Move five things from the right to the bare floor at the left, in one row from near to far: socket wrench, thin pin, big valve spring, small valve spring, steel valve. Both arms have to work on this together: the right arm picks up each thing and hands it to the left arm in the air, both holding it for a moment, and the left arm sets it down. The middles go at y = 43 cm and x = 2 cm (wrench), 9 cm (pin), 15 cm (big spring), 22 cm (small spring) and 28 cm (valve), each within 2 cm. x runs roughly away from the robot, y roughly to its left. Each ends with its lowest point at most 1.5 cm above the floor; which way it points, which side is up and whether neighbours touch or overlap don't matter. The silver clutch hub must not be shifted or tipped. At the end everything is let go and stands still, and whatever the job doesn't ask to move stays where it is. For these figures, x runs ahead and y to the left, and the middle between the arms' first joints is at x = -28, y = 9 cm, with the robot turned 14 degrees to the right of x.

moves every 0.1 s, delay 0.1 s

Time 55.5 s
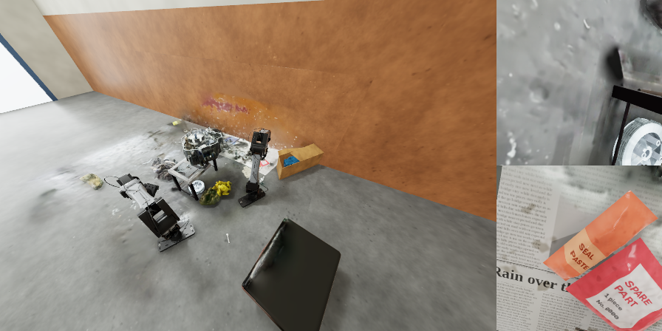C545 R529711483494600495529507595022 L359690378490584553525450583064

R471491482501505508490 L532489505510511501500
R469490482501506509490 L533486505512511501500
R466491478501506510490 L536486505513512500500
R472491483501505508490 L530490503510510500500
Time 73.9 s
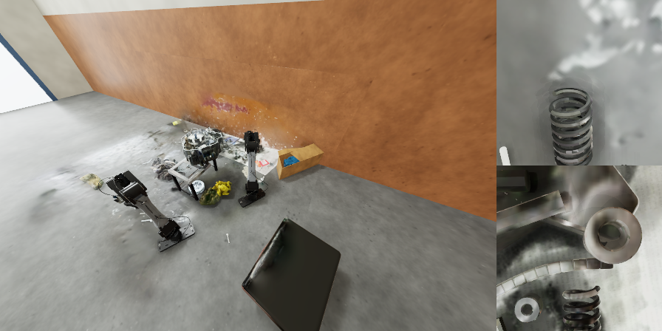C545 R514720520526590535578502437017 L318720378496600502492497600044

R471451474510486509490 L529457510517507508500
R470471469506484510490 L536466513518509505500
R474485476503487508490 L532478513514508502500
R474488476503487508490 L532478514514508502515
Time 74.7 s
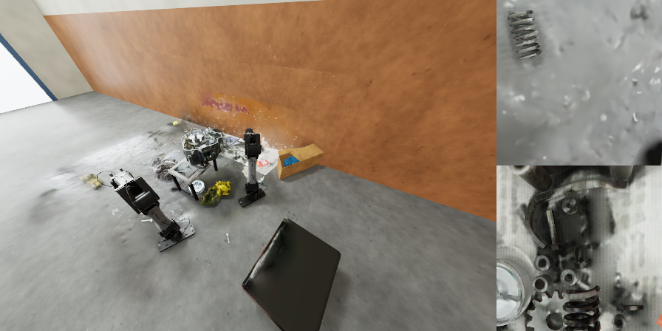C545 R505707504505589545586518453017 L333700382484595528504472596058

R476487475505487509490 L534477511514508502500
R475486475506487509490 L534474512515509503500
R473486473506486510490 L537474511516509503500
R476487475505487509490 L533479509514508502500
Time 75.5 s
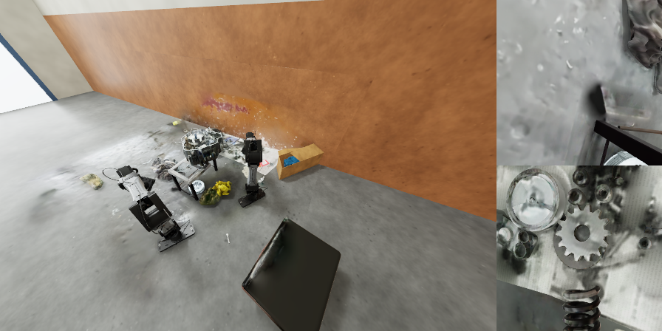C545 R497704489485587547590532470017 L349685386482584551521453585058

R472489469507485510490 L536477509515508501500
R476490473506487509490 L531482507513507500500
R474488473507486510490 L532479507514508500500
R473490469507485511490 L535479507514509499500
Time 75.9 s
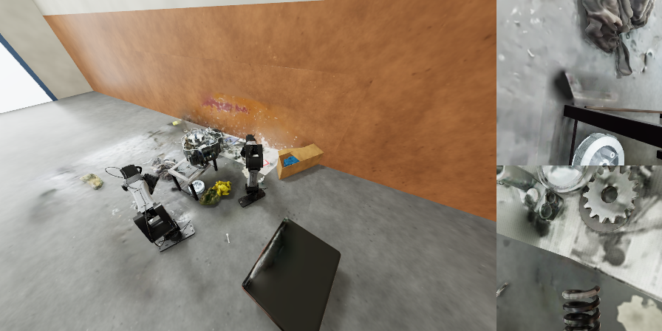C545 R492702480473583549589541481017 L359677388482575564531443576058

R476491473506487509490 L530483506512508499500
R475489472507486509490 L531481505514509499500
R473490467507485510490 L535480505515510499500
R471491459508483512490 L541476504517512499500
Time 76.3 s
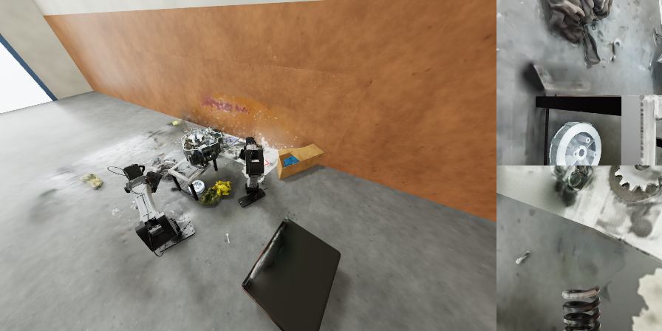C545 R487700472462579549588547491017 L367670390485566573538435566058

R469490457508482513490 L543474504517513499500
R469492456508481513490 L542478503516513498500
R469492455508481513490 L541481502516514497500
R469493454507481514490 L539484500515514497500
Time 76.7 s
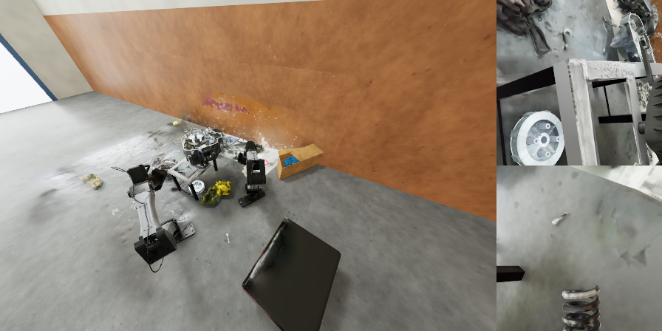C545 R481698460449571549583556506017 L378661391493552585549427548058

R469492455507481514490 L538486499514514496500
R469492455507480515490 L538488499513515496500
R470491454507480515490 L538489499513515496500
R470489454506480516490 L538492499513516496500
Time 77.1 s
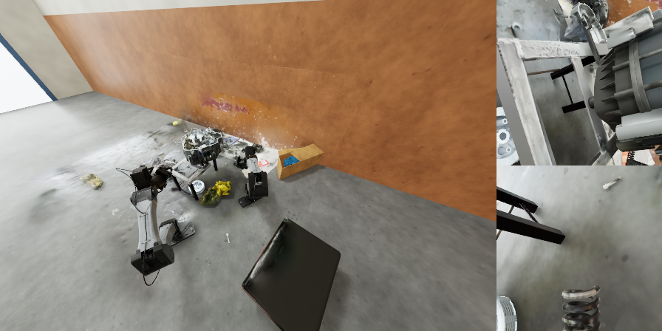C545 R474696448434560545573564522017 L389654391505537593555421528058

R470487455506480516490 L537494498513516496500
R471484456504480516490 L536497497512517496500
R473482456503481516490 L536498496512517496500
R475479456501481516490 L534500495511516497500
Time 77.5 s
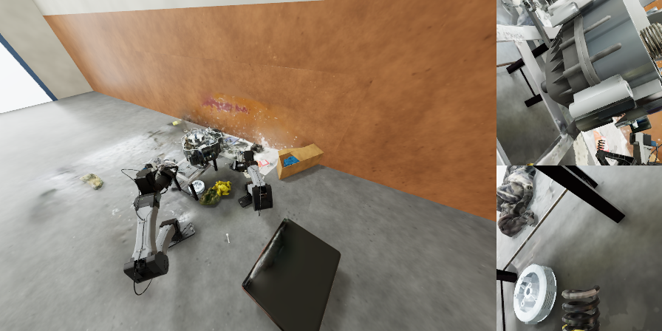C545 R466691437419546537559570541017 L398650392519522596558419507058

R476478456500482516490 L532501494510515497500
R480481462498484514490 L526502495507513498500
R481480463498484513490 L525503494507513498500
R482478463499483513490 L526502493509513499500
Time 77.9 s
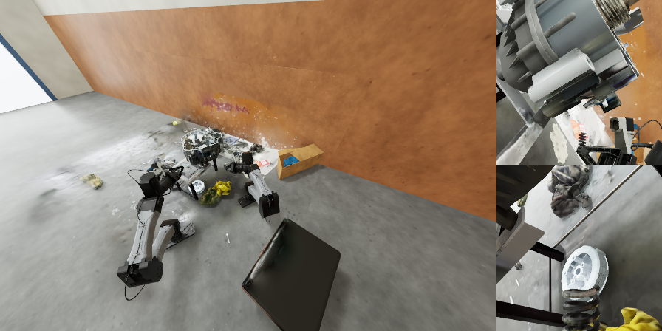C545 R459683426409534524542575552017 L406649392531511594558419491058

R484479465499484512490 L525503492509512499500
R485478465499484513490 L525503492509513499500
R484477464500484513490 L526504492509513499500
R487482469499486511490 L523505492507512499500
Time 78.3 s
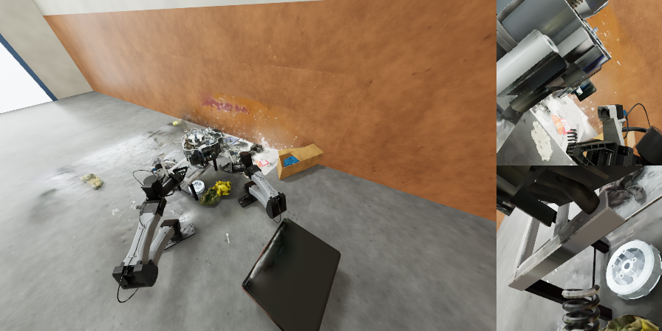C545 R454674416403521510522576561017 L413648391541501591557421475058

R487484471499487511490 L526505491507513499500
R486482472500487513490 L528504491508514499500
R489487476500490510490 L524505491506512499500
R490488476498491510490 L523507497502511499500
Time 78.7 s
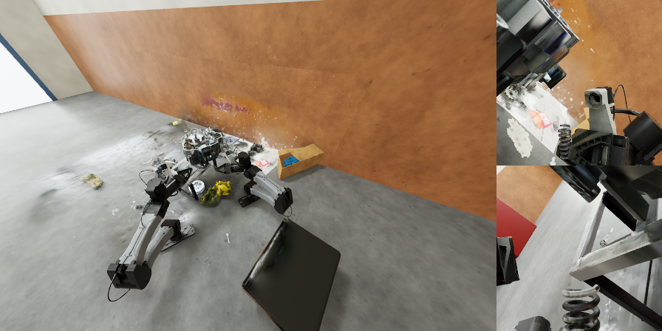C545 R448666406400507493500575566017 L421648389552493585553424461058

R488486475498491511490 L524507501499511500500
R489488478498491510490 L522508503497510500500
R489495483496493505490 L519507505496508500500
R489499485495494503490 L516500505498507500500
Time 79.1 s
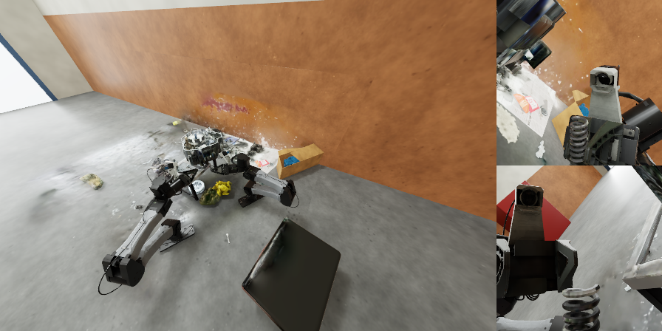C545 R445659398402494480482573566017 L428651391561495579549423458058

R491497483496494503490 L514497505498506500500
R492498486496495503490 L512490503500505500500
R495500491497497502490 L509486499503504499500
R495502493497497500490 L508486498503504499500
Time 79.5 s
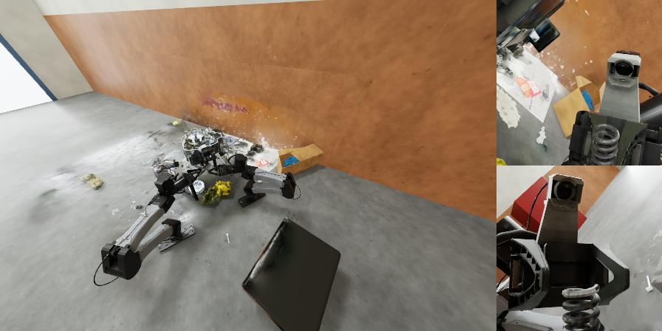C545 R441656393404490474475574563017 L431654394564502577548421462058

R495503493498497499490 L508487498503503499500
R494502492498496498490 L508486499503504499500
R495498491499496499490 L507487499503503499500
R496493491499495501490 L507487499503503499500
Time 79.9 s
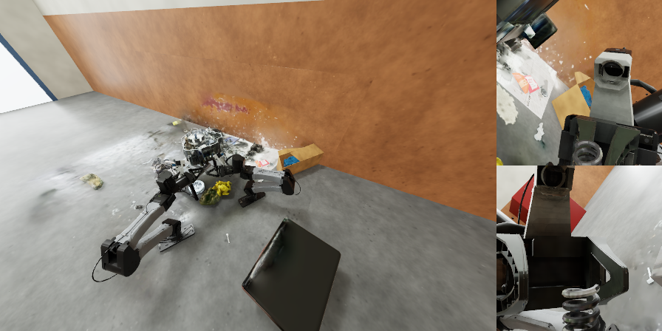C545 R439659392404494472478577560017 L433654395566504575548421462058

R497488491499496502490 L508487498503503499500
R500486492500496503490 L506486497504503499500
R502486493500497504490 L504486497504502498500
R503487494500498505490 L502486496504502498500
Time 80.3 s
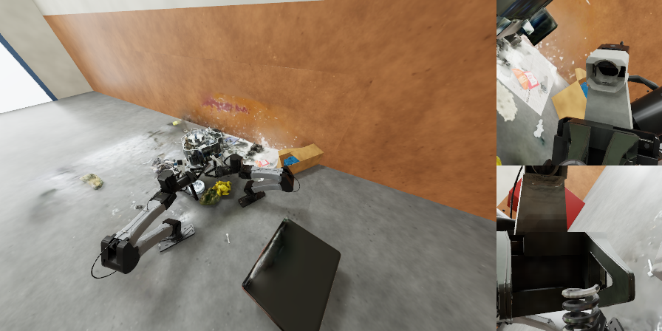C545 R437660391405496470479578559017 L434654396567505574548420463058

R503488494500498504490 L502486496504502498500
R503489494500498504490 L502485495505502498500
R503489495501498504490 L502486495505502498500
R503490496501498504490 L502489496503501499500
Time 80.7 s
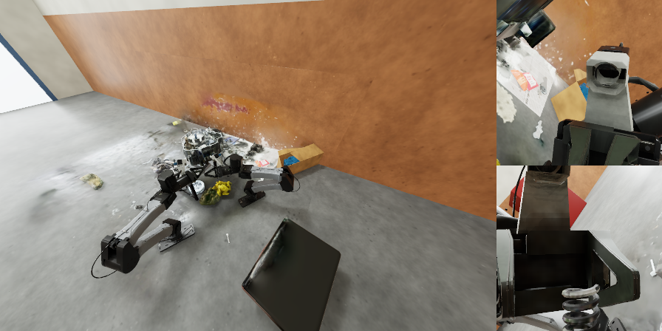C545 R437659390405496469478578558017 L434653396567504574547420462058

R503492497501499503490 L502493497
R503495497 L502496498
R502496498
L501502499
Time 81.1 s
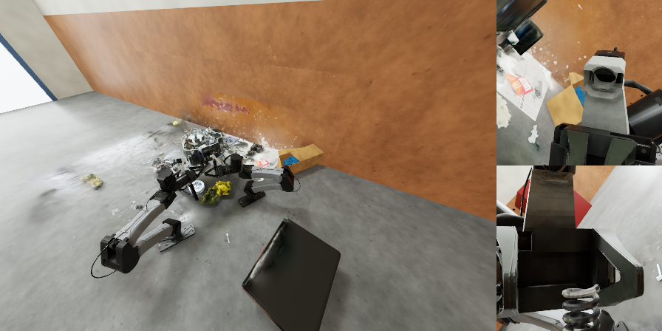C545 R437657389405493469475577559017 L435651396567502574547421460058

hold
hold
hold
hold
hold
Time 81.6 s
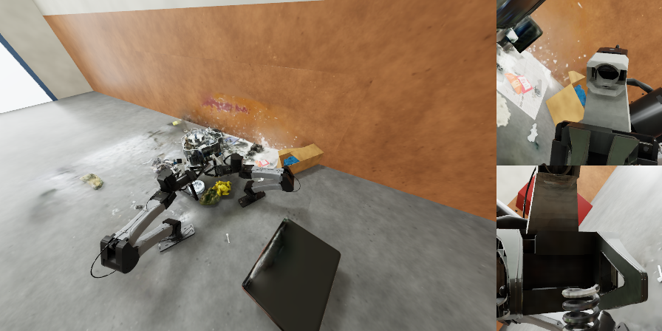C545 R437656389405493469475577559017 L435651396567502574546421460058

L500501500500500500460
L500501500500500500460
L500501500500500500462
L500501500500500500480
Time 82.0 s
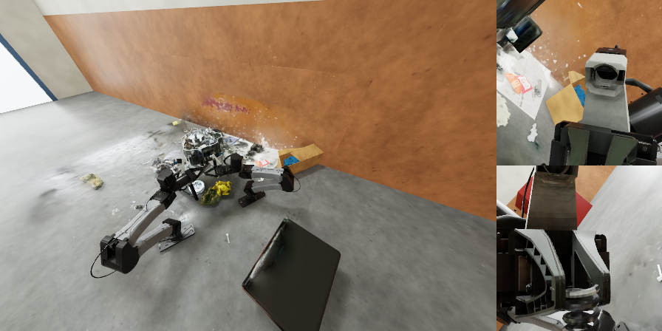C545 R437657389405493469475577559017 L435651396567502574546421460018

L500501500500500500483
L500501500500501500483
L500501500500501500483
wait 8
R500501500500500500538
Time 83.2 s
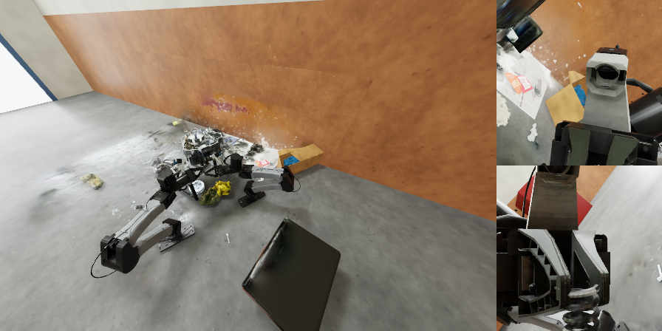C545 R437657389405493469475577559017 L435651396567502574546421460017

R500501500500500500538
R500501500500500500526
L498502502
R510502506501503504500 L488501494503494499490
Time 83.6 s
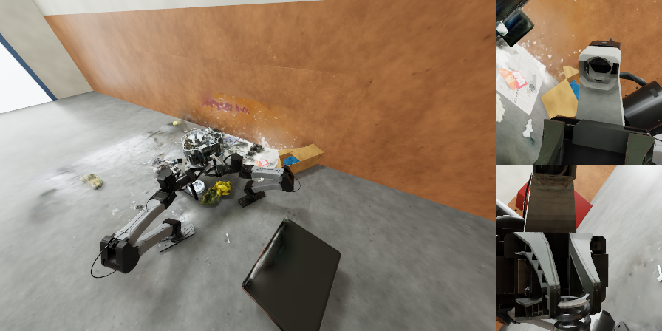C545 R437657389405493469475577559053 L436651395570502571545421458017

R520503512502507507500 L479501486506491498490
R521513522503511501500 L466500485502488499490
R518521528502513494500 L459500490495485501490
R513527532501513487500 L458502495488485502490
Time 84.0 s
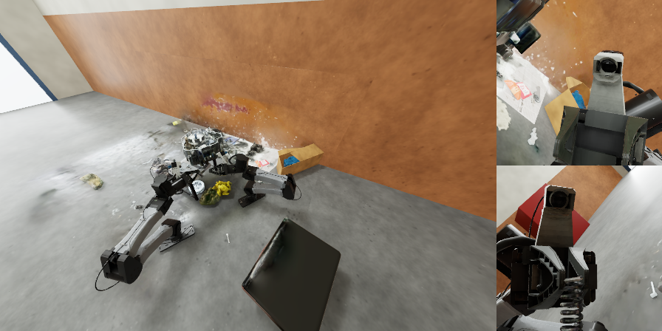C545 R444656395403489478477574563053 L429652390563500577548421461017

R515522530501512486500 L460494495487486502490
R517515527502511487500 L462487495491487502490
R519507524503510490500 L463490495492488504490
R520507522504511491500 L464497496492488505490
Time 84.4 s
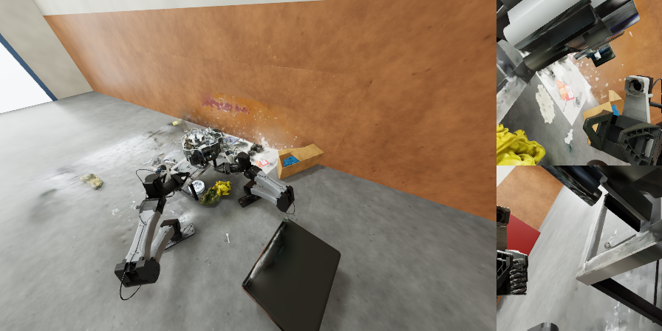C545 R449666408400509498506580560053 L413656389547518587553416489017

R520509522503511491500 L465500498492489505490
R520510523504512491500 L465502499493489506490
R520511524505513491500 L464503500493489506490
R519512525505513491469 L463503500494490506490
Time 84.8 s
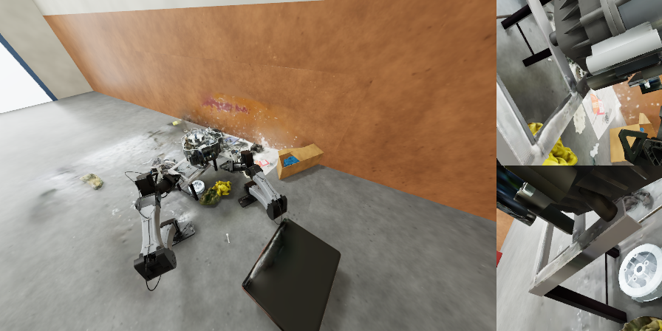C545 R457671417404522517527579555053 L400661389532532589553416511017

R520514526505513491469 L462503501494490505490
R521515527504514490485 L463504501493491505490
R521515527504513490500 L464505501492491504490
R522514527504513490500 L463506501491492504490
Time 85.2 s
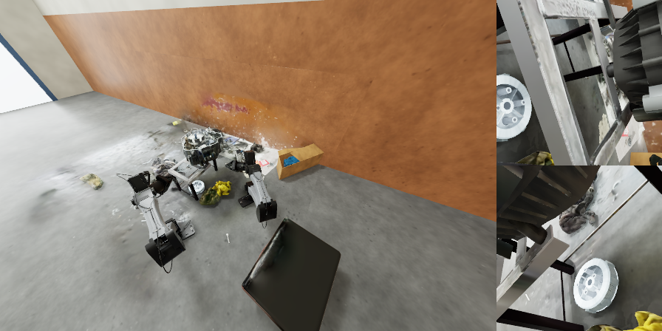C545 R464676426412531535546575548023 L387666389519543588550418529017

R525515527503514489500 L461507501490492504490
R527516527502514488500 L460508501490492504490
R528516527502515487500 L459510501489492504490
R529516527500514487500 L459512500487492504490
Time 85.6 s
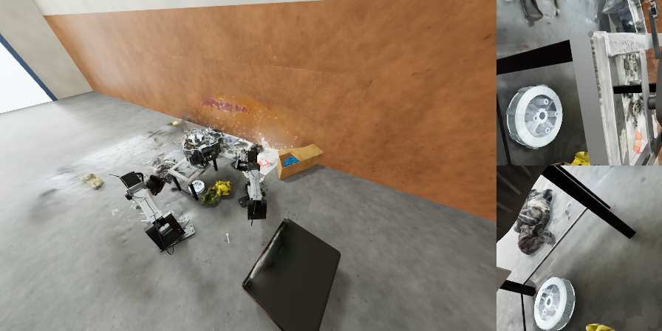C545 R472681435423540550561570538023 L375671390513554584543421544017

R531517526499515487500 L458512500486492504490
R533517526498514487500 L457513499486492504490
R533517524497514487500 L457515499485492503490
R534516524497514487500 L457516498484492503490
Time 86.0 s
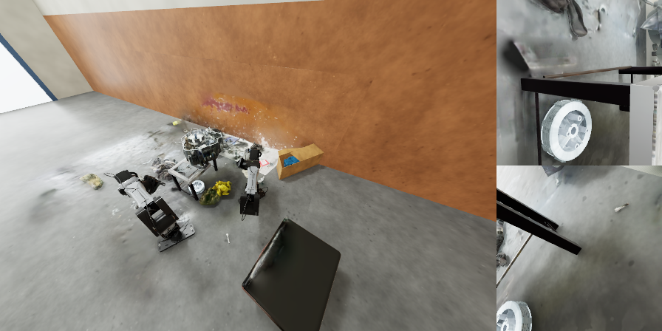C545 R480686442436549559573564526023 L364677391509564577537427557017

R535516523497513486500 L457516498484492503490
R537515523497513486500 L456517497484492503490
R538514523497513486500 L456518496483492502490
R538514522497513486500 L456518495483492501490
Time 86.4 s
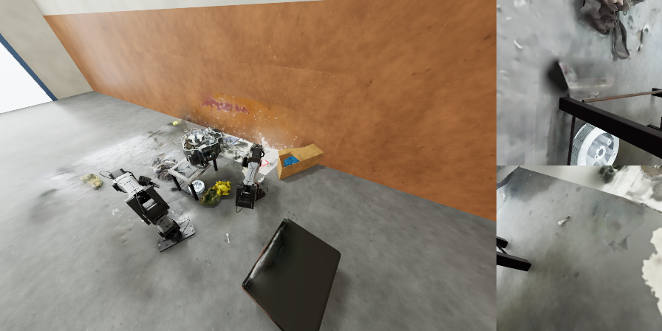C545 R492692449454560565583554509023 L350685391505576564529437572017

R538514521496513487500 L456518495483493501490
R539515520496513487500 L456517495483492501490
R540515519495513487500 L456518494483492502490
R540515518495513487500 L456518494483492502490
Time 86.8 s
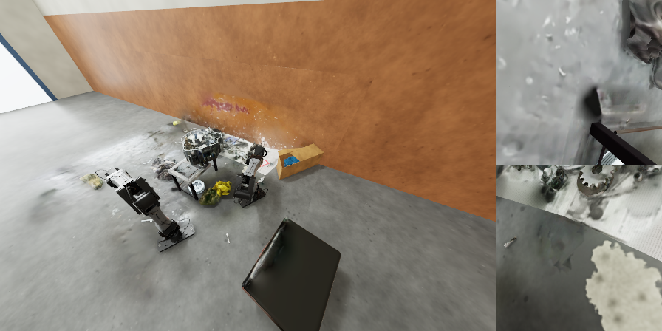C545 R502696455468567567589546497023 L340692392504585553522448582017

R541514519496513486500 L456519493483491501490
R541514518496513486500 L456519493483490501490
R542514517495514487500 L456519492483489501490
R542512517496514487500 L456519492483489501490
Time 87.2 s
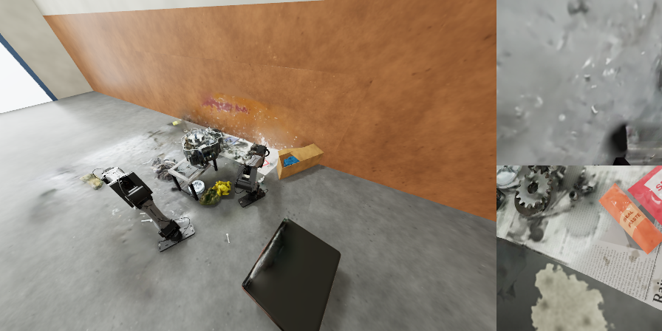C545 R514702462487575565592533481023 L326700392503592538515462591017

R542512517496514486500 L455520491483489502490
R542513516496514486500 L456521491483488502490
R541513514496514487500 L458520490483489503490
R532509509497512491500 L469514490487491503490
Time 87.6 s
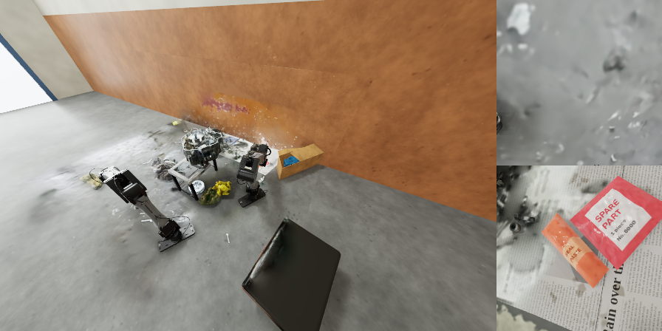C545 R525707469504577563593520469023 L314707392501597525506475597017

R528507507497511492500 L472511490488492503490
R526505508498510492500 L474509490489492503490
R526505509499510493500 L474510491489493504490
R523505506499509494500 L478510490490493503490
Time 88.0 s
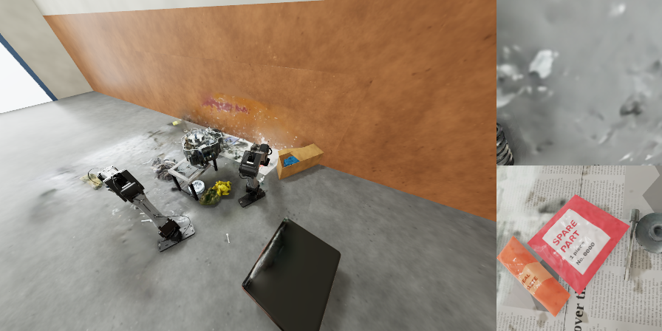C545 R532709472516578560591512461023 L306712392498599516500484599017

R517504503499507496500 L483506490492495502490
R515502503499506497500 L485504491493495502490
R514502504500506497500 L486504491493496502490
R514502505500506497500 L486505492493496502490
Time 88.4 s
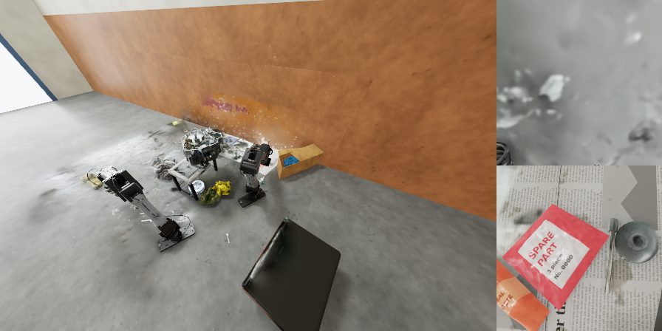C545 R536711473522578559590508456023 L303714391497599512496488599017

R513503504500506497500 L486506492493496502490
R513503504500505497500 L486506492493496502490
R514502503500505497500 L486505491493496502490
R511501502499505497500 L489503491493496502490
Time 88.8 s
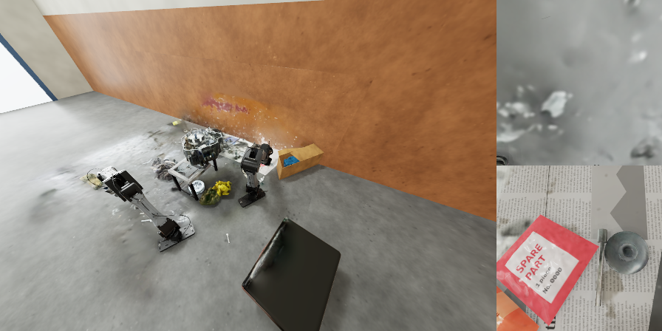C545 R539712474526577558588505454023 L300716391497600509494491599017

R509500501500504498500 L491502491494497502490
R507500501500503499500 L492500492495498502490
R505501501 L493500493496498502490
R505501501 L493500493496498502490
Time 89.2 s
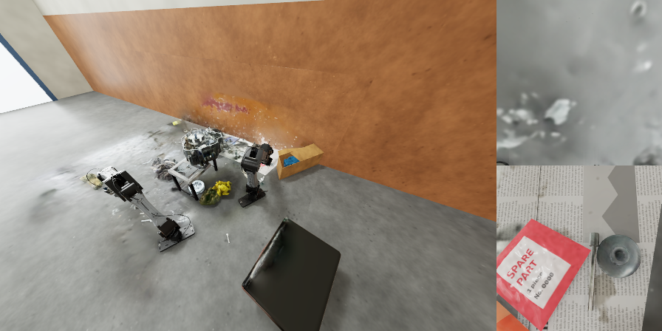C545 R540712475528577557588504452023 L299716391496600507493493599017

R505501501 L494501492496498501490
R505500501 L495501493496499501490
R503499501 L496501495
R502499500 L498500498
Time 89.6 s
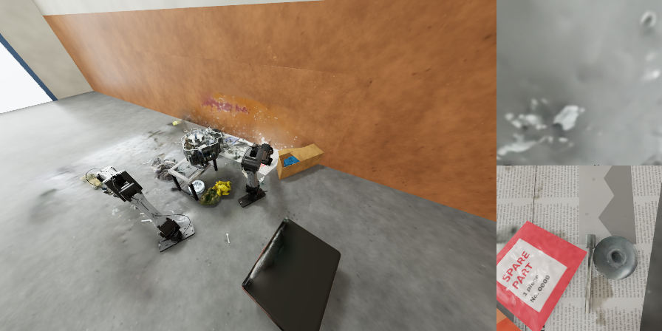C545 R541712475529577556587504451023 L298716390495600504492496600017

hold
hold
hold
hold
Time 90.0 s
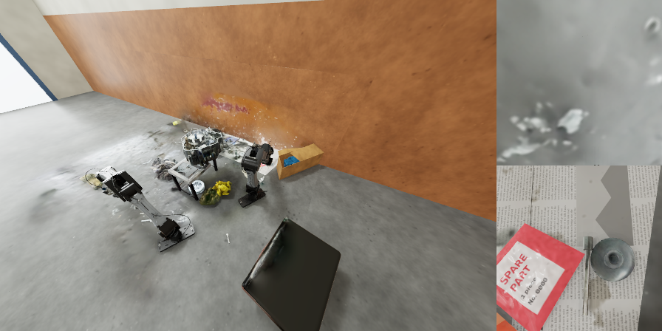C545 R541712475529577556587504450023 L297716389494600503492497600017

R503511505496500501500 L501508501499500498490
R506521510492500502500 L501515501499500497490
R505519508493500502500 L502514500499500497490
R504518506494500502500 L502513500499500497490
R504515505495500501500 L501511501
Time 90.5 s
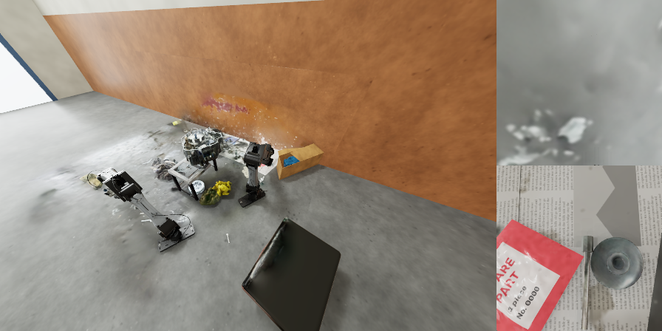C545 R543717477527582551586502450023 L298720389497600501492499600017

R504518506494499502500 L501512501499500498490
R502517503494499502500 L501512501
R501511502496499501500 L500508501
R500509501497499501500 L500505501500500499490
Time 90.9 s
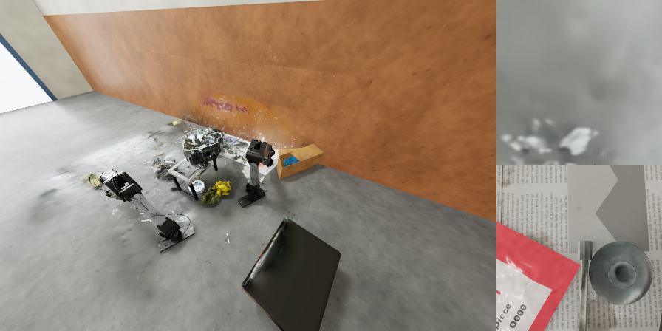C545 R544723479526585546586501449023 L298724388500600499492501600017

R500508501497499501500 L499504502
R500510501497499501500 L499505502
R500510501497499501500 L500506502500500499490
R500510501496499501500 L500506502
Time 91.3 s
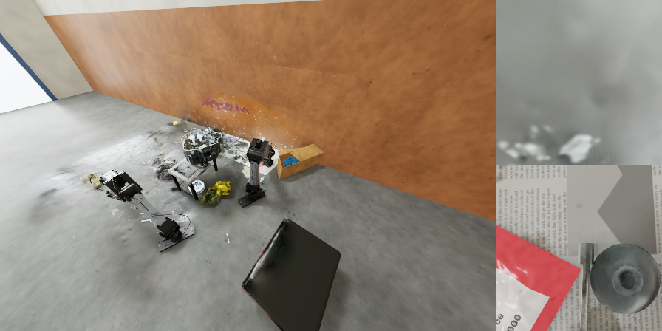C545 R544725480525586544586501449023 L298725388501600499492501600017

R500509501497499501500 L500506502
R500506500 L500503502
R499505498 L500502502
R499505498 L500502502500500500523
